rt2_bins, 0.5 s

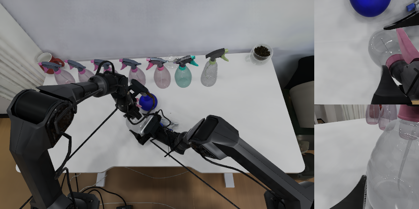R 340 162 43, 52 81 -28, 84 -54 0, 83. L 344 174 139, 0 0 -100, -70 -72 0, 33. Camera 2 -1 850, 47 9 -88, 0 -100 -10

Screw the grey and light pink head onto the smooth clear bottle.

0 128 128 128 128 128 128 66 128 129 128 127 128 63 187
